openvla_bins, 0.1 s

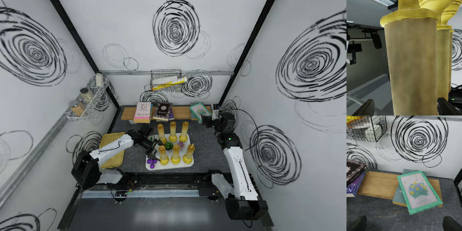R 234 -6 700, -17 -51 84, 98 -14 12, 90. L -68 238 656, 84 53 -10, 50 -70 51, 74. Camera 885, 0 -63 -78

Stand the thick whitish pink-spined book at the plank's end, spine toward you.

128 128 128 128 128 128 255 124 126 128 129 129 128 211
